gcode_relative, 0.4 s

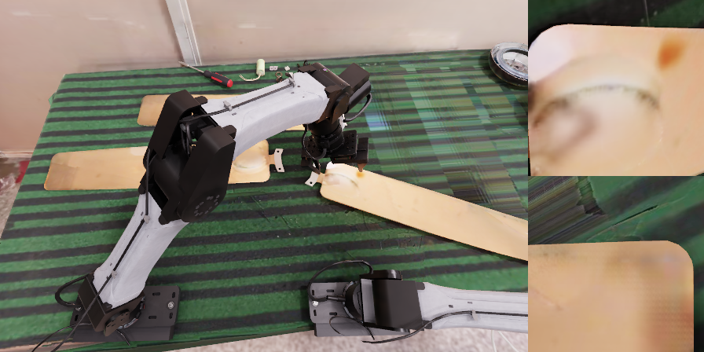R 61 -709 60, 70 4 -71, -26 -91 -31, 0. L 280 -220 76, -17 -42 -89, -20 -87 44, 95. Camera -5 -33 587, 46 -2 -89, -2 -100 1

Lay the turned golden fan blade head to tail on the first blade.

T1 G91 G1 X0.4 Y-0.1 Z0.5 A-0.1 B0.2 C0.0 S0.0
T2 G91 G1 X-0.2 Y-0.4 Z-0.6 A-0.3 B0.0 C0.3 S94.6
